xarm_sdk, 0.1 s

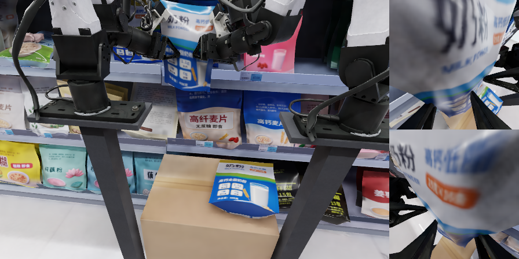R 300 49 105, 67 62 -42, 58 -78 -23, 60. L 303 153 107, 63 -65 -42, -66 -74 14, 54. Camera -362 3 282, 83 9 -56, 12 -99 1
right.set_servo_cartesian([300.3, 48.7, 105.3, -151.1, -61.3, 10.7])
right.set_gripper_position(557)
left.set_servo_cartesian([303.0, 152.9, 106.5, 161.0, -63.7, -24.8])
left.set_gripper_position(501)

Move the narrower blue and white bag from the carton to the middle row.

right.set_servo_cartesian([299.0, 58.8, 192.5, -160.2, -81.3, 24.0])
right.set_gripper_position(510)
left.set_servo_cartesian([303.6, 129.3, 169.4, 183.7, -78.2, -50.9])
left.set_gripper_position(455)
